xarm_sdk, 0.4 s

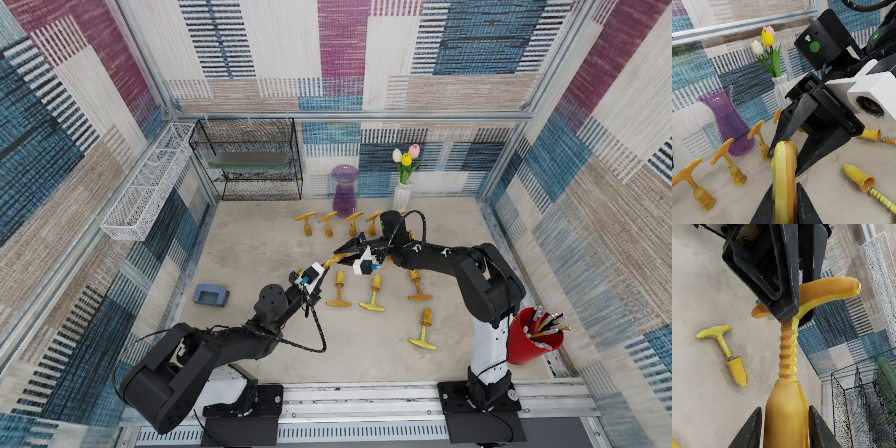R 343 51 165, -12 98 -18, 52 22 83, 29. L 288 92 194, 74 -67 -1, -65 -71 -27, 12. Camera -113 60 883, 63 0 -78, -1 -100 -1
right.set_servo_cartesian([342.8, 50.9, 165.3, 102.5, -32.0, -179.8])
right.set_gripper_position(271)
left.set_servo_cartesian([288.0, 91.7, 193.9, -91.8, -74.1, -130.3])
left.set_gripper_position(114)

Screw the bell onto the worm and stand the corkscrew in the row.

right.set_servo_cartesian([344.2, 45.2, 165.9, 102.0, -33.3, -179.5])
right.set_gripper_position(408)
left.set_servo_cartesian([286.4, 87.6, 195.3, -91.4, -74.3, -131.7])
left.set_gripper_position(0)
